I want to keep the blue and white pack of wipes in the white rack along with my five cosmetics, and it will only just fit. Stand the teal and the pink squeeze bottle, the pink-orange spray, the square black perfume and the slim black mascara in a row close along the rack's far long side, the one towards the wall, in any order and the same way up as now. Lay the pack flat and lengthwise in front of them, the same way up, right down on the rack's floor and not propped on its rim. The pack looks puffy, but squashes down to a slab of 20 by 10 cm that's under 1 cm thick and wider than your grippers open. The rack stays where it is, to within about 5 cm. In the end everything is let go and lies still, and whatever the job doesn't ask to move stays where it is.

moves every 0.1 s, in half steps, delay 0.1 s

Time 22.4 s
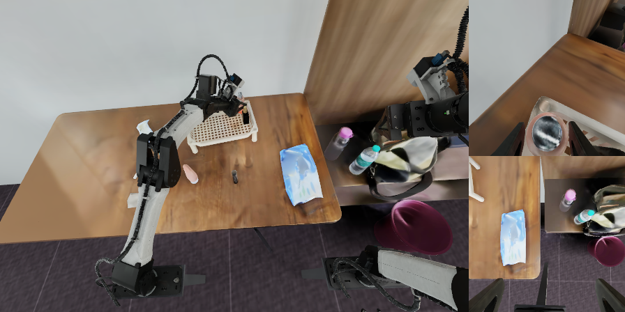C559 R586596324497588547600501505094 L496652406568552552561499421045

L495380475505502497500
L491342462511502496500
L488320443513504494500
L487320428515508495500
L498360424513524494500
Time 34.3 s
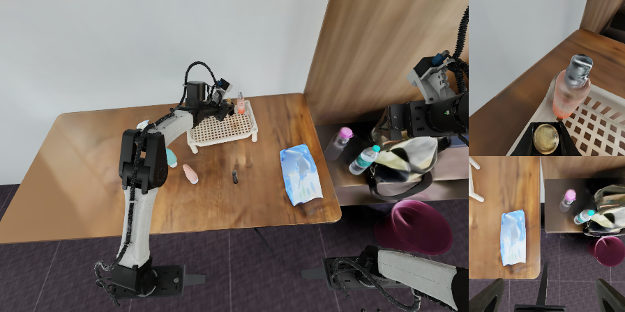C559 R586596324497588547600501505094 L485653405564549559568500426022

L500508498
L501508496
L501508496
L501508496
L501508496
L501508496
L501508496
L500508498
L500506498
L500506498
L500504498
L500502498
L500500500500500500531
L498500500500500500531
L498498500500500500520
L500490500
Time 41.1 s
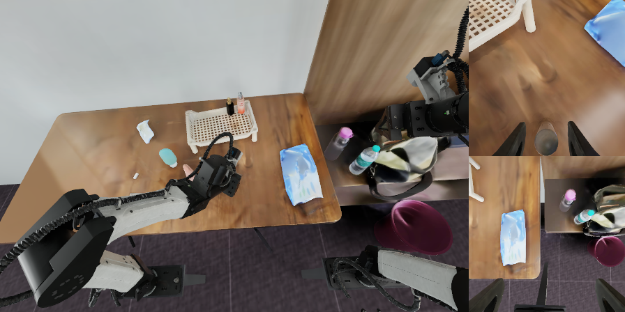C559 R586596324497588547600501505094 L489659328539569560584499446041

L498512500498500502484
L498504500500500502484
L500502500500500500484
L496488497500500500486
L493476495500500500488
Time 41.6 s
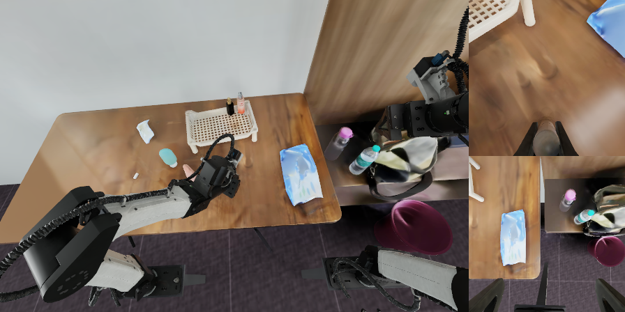C559 R586596324497588547600501505094 L489661328538571559584500446018

L490456488500500500492
L485438483500500500492
L485428483500500500492
L486432485
L492452490
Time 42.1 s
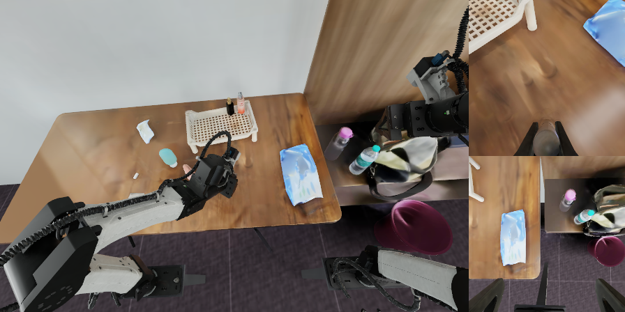C559 R586596324497588547600501505094 L487655326539570560584500446018

L496464497
L500470500
L502468502
L503464505
L503464507
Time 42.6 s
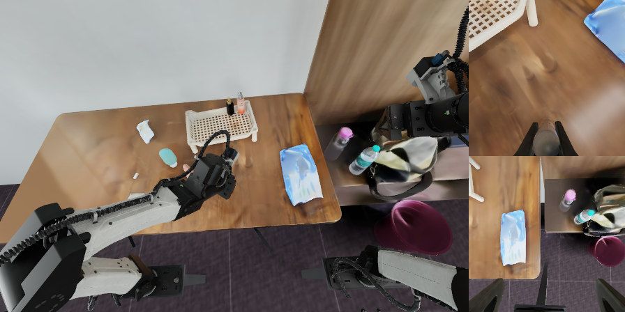C559 R586596324497588547600501505094 L486654324537573558584500446018

L505466507505500497490
L503478505
L500492500
hold
hold
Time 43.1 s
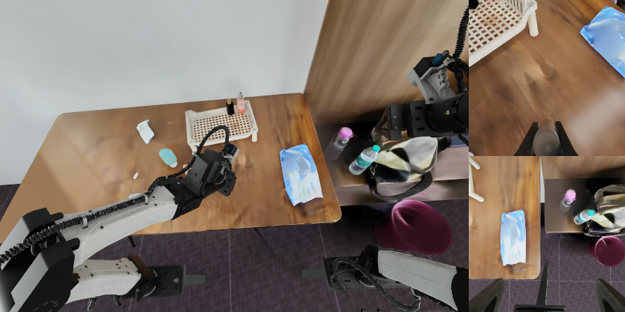C559 R586596324497588547600501505094 L487650325538571559584500446018

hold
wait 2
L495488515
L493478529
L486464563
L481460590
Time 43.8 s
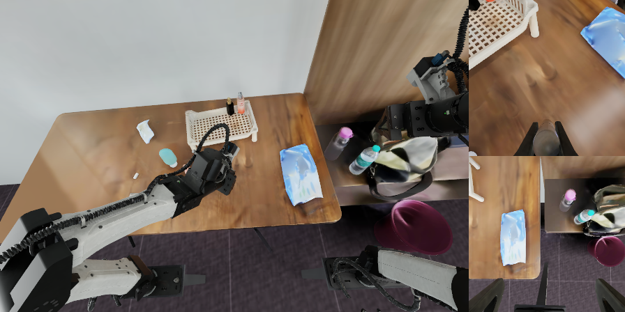C559 R586596324497588547600501505094 L486647327538571560585500447018

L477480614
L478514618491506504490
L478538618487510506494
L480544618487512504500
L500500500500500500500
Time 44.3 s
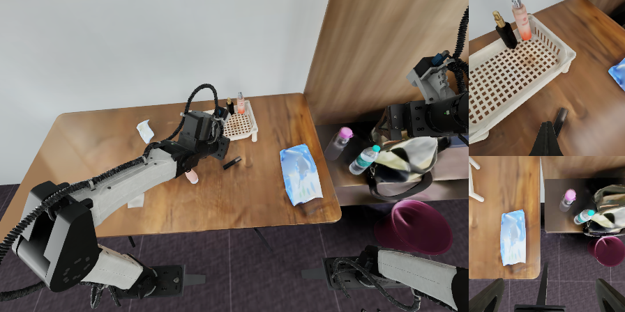C559 R586596324497588547600501505094 L481639353535568565587502451000

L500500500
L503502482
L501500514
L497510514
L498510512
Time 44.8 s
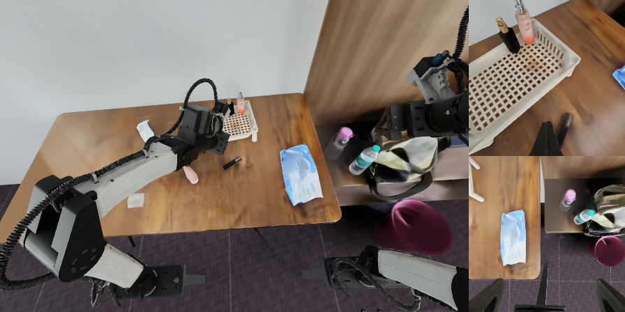C559 R586596324497588547600501505094 L481638354535568565587503450000

L498510512
L499514508493502503500
L499520504488504508500
L500534490474512520500
L500552469459520533500
L497570453447528545500
L491584437436532551500
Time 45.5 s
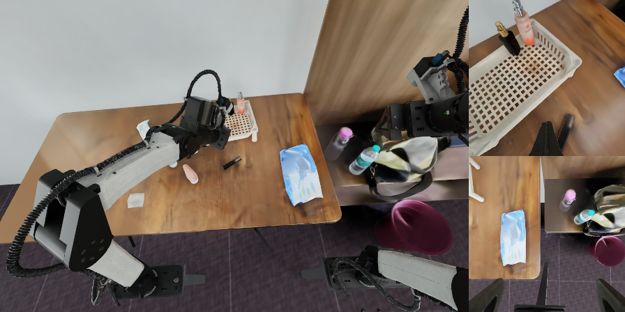C559 R586596324497588547600501505094 L481636357532574560585505448000

L488594423429534556500
L483598414426536560500
L483596403424538561500
L482590397421540563500
L476580398426536562500
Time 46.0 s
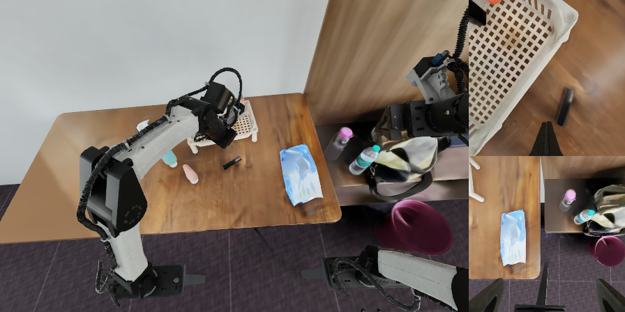C559 R586596324497588547600501505094 L483645353516594529573508432000

L468574398428534560500
L463560404438528552540
L461548412445522545540
L465534424457516533525
L471524438467512524500
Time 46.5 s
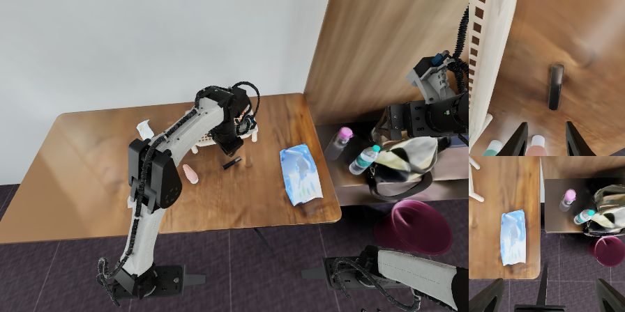C559 R586596324497588547600501505094 L483654347496600503560505420039

L475520447474508520500
L480520454477508516500
L484520456479506514500
L485522459479506514500
L486520463481506513500
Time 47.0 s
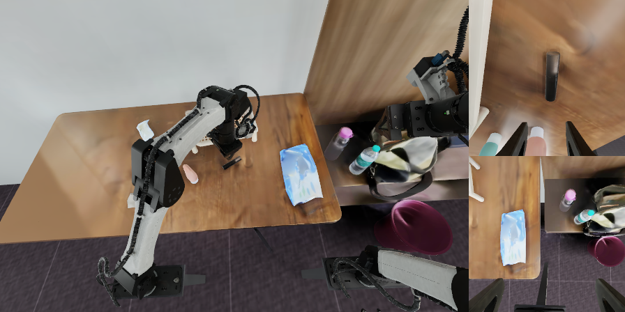C559 R586596324497588547600501505094 L481654344491600497558503419039

L489516472484504509500
L491506482491502506500
L494498491
L496496497
hold
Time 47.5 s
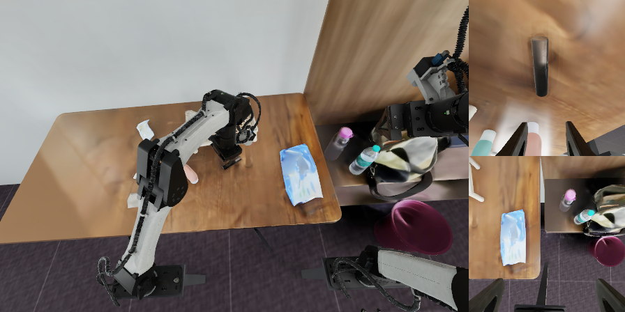C559 R586596324497588547600501505094 L479657339486598490556499417039

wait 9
L507508507
L512518514
L522540526502500498500
L529566532
L526576525
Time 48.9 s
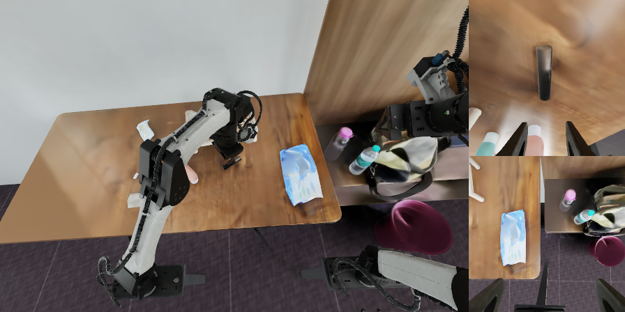C559 R586596324497588547600501505094 L481658342487599492556500417039

L523570520500502500500
L514550511
L512536512
L509538508
L507538505
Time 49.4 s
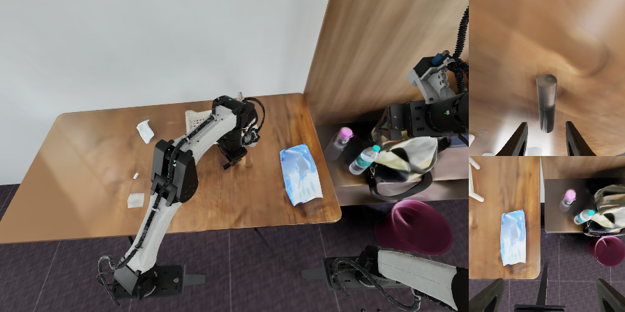C559 R586596324497588547600501505094 L483667345486599491555500417039

L507534505
L506532503
L504528503
L504526501
L504522501
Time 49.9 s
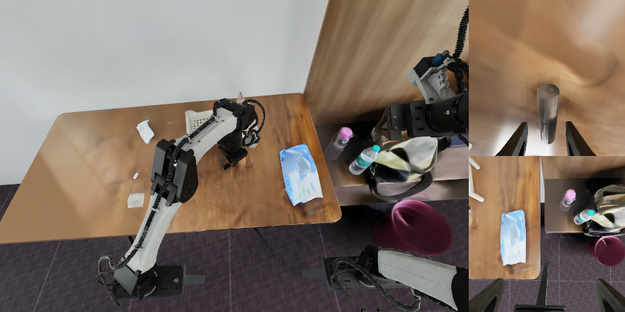C559 R586596324497588547600501505094 L484669345487599492555500417039

L502522498
L502522498
L502522498
L502516498
L502512500
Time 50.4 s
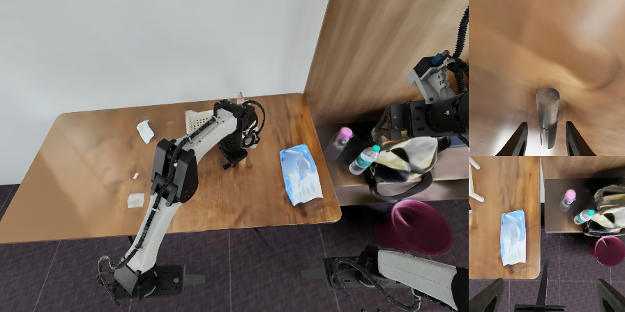C559 R586596324497588547600501505094 L484671345487599492555501417039

L500510500
L500506500
L498506498
L498504498
hold
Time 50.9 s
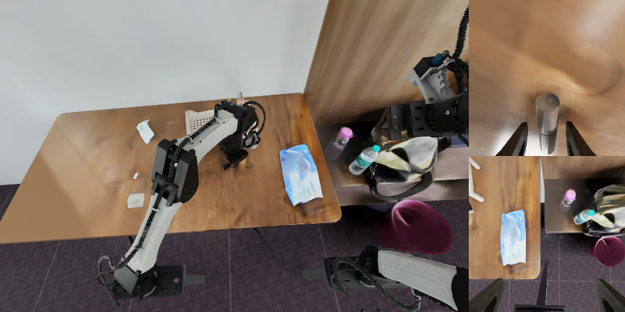C559 R586596324497588547600501505094 L484672345487599492555501417039

hold
hold
hold
hold
L498504498498500502492
L496512497496500501492
